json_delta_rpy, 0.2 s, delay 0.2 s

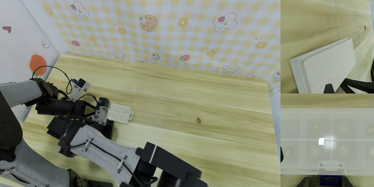R 231 192 14, 48 -6 -87, -11 -99 1, 42. L 275 236 40, 17 -82 -54, -27 -57 78, 0. Camera 101 11 615, 41 10 -91, 11 -99 -6

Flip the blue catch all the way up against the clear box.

{"right": {"position": {"x": 0.3, "y": -0.2, "z": 0.1}, "rotation": {"roll": 0.0, "pitch": 0.1, "yaw": 0.0}, "grip": 0.40}, "left": {"position": {"x": 0.0, "y": 0.6, "z": 0.0}, "rotation": {"roll": 0.0, "pitch": -0.3, "yaw": 0.0}}}
